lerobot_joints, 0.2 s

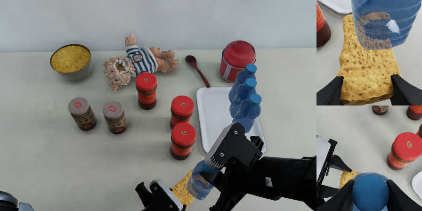R joints 51 55 -41 9 40 -9, 162 -82 241, 39 52 -76, 80 -60 0, 32. L joints -86 101 -24 -46 -40 17, 136 -26 75, 53 -62 -58, -76 -65 0, 44. Camera 12 24 702, 55 0 -84, -1 -100 0
{"right_j1.pos": 50.6, "right_j2.pos": 54.9, "right_j3.pos": -41.3, "right_j4.pos": 9.0, "right_j5.pos": 39.5, "right_j6.pos": -9.2, "right_grip.pos": 32, "left_j1.pos": -85.6, "left_j2.pos": 100.9, "left_j3.pos": -23.8, "left_j4.pos": -46.5, "left_j5.pos": -40.3, "left_j6.pos": 17.4, "left_grip.pos": 44}

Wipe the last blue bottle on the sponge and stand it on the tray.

{"right_j1.pos": 48.6, "right_j2.pos": 65.0, "right_j3.pos": -46.9, "right_j4.pos": 11.8, "right_j5.pos": 36.2, "right_j6.pos": -13.7, "right_grip.pos": 0, "left_j1.pos": -85.5, "left_j2.pos": 100.7, "left_j3.pos": -24.0, "left_j4.pos": -46.8, "left_j5.pos": -40.2, "left_j6.pos": 17.8, "left_grip.pos": 0}
